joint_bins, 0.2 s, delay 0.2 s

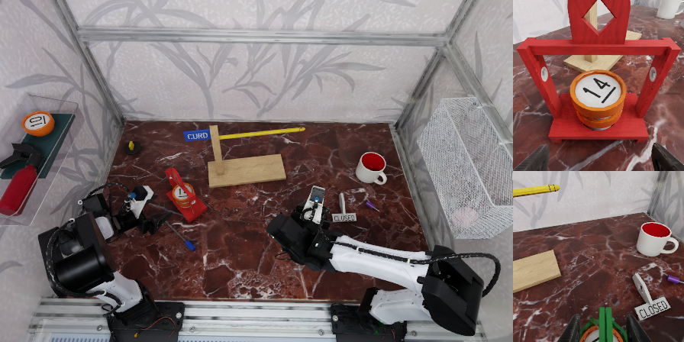R joints 59 76 41 -21 66 53, 270 -151 175, 90 -27 -33, -29 -96 0, 39. L joints 32 90 30 -1 67 58, 306 310 86, 64 -69 -35, -73 -68 0, 82. Camera -146 6 945, 57 0 -82, 2 -100 1

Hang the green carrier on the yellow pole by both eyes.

129 128 129 126 128 129 106 128 128 128 128 128 128 222
